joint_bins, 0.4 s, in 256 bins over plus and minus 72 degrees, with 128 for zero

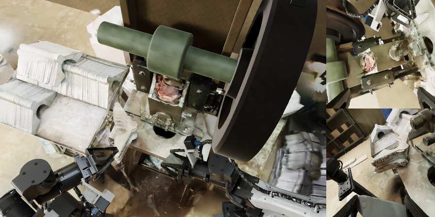R joints 57 61 15 30 -10 24, 158 -14 141, 37 88 -28, 78 -46 -43, 63. L joints -36 18 38 -35 20 105, 132 144 275, 54 -81 -25, 0 29 -96, 88. Camera -35 10 895, 45 -1 -90, 0 -100 1

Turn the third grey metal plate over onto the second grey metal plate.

91 139 133 94 91 65 142 128 128 128 128 128 128 242
